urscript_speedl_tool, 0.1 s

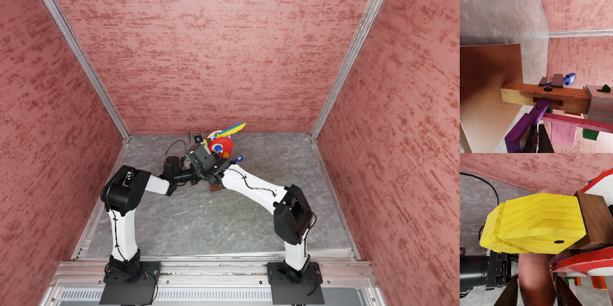R -96 656 507, -16 61 78, 93 -16 32, 33. L -103 802 545, 89 25 38, 25 -97 5, 0. Camera 889, 0 77 64, 100 0 0

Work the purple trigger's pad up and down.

speedl(in_tool([0.000, -0.017, -0.012, 0.00, 0.00, 0.00]), a=5) # right
rq_move(255) # right
speedl(in_tool([0.017, 0.045, -0.011, -0.08, 0.05, 0.09]), a=5) # left
rq_move(255) # left
